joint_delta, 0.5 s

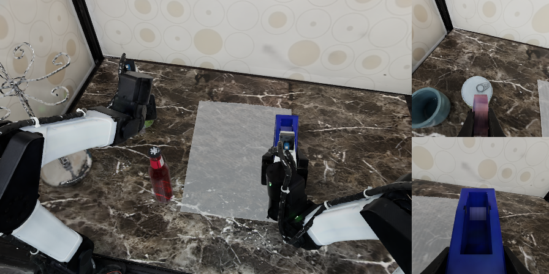R joints 46 99 28 52 48 4, 347 -117 119, 97 -5 -22, -1 -99 15, 58. L joints -14 87 48 2 -27 -18, 418 288 150, 79 28 -54, 33 -94 -1, 17. Camera -117 0 754, 60 11 -80, 19 -98 1

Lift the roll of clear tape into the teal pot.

R316491490619309470460 L628494308867535617483
